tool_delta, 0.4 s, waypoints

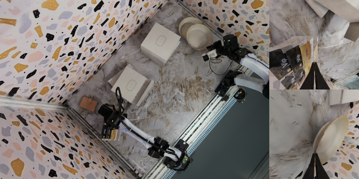R 510 1085 470, -38 78 49, -47 -62 62, 4. L -97 1057 -13, -1 100 -1, 99 1 -12, 1. Camera 1164, 0 99 16, 100 0 0

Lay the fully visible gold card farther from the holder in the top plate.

R498501500500498501496 L502501468507503500499
